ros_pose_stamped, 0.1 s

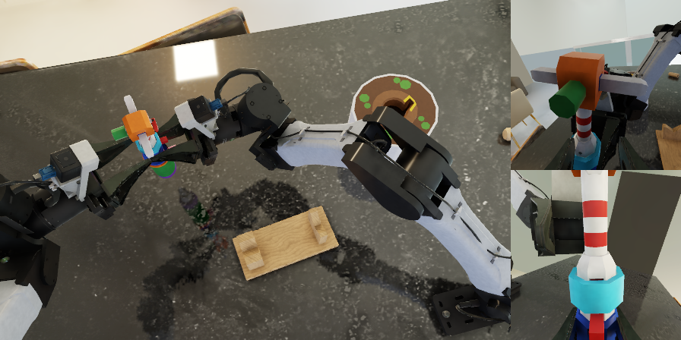R 347 146 229, -20 96 22, 97 15 21, 30. L 312 159 290, 38 -93 -3, -91 -36 -19, 40. Camera 5 8 844, 39 -2 -92, -24 -97 -8
right_pose: {position: {x: 0.3473, y: 0.1462, z: 0.2289}, orientation: {x: -0.339, y: -0.525, z: -0.556, w: 0.548}}
right_gripper: {position: 0.0298}
left_pose: {position: {x: 0.3122, y: 0.1589, z: 0.2903}, orientation: {x: 0.555, y: -0.458, z: 0.612, w: 0.329}}
left_gripper: {position: 0.0405}

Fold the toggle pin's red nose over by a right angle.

right_pose: {position: {x: 0.3472, y: 0.1462, z: 0.2291}, orientation: {x: -0.339, y: -0.525, z: -0.556, w: 0.548}}
right_gripper: {position: 0.0000}
left_pose: {position: {x: 0.3235, y: 0.1526, z: 0.3070}, orientation: {x: 0.544, y: -0.458, z: 0.631, w: 0.310}}
left_gripper: {position: 0.0403}
